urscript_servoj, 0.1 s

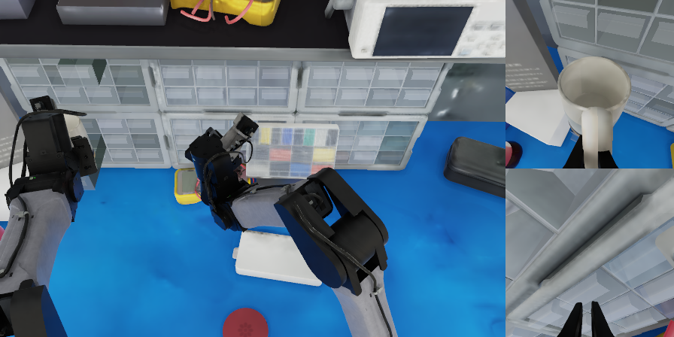R joints 42 122 73 38 34 51, 492 83 152, 98 11 -17, -4 -71 -70, 11. L joints 13 74 54 -12 -8 -5, 384 350 212, 77 34 -53, 39 -92 -2, 10. Camera -141 -2 820, 63 0 -78, 1 -100 1
servoj([0.7277, 2.1238, 1.2775, 0.6612, 0.5999, 0.8979]) # right
rq_move(226) # right
servoj([0.2314, 1.2860, 0.9412, -0.2128, -0.1430, -0.0904]) # left
rq_move(228) # left

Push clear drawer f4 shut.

servoj([0.2297, 1.2864, 0.9466, -0.1851, -0.1407, -0.0983]) # left
rq_move(255) # left
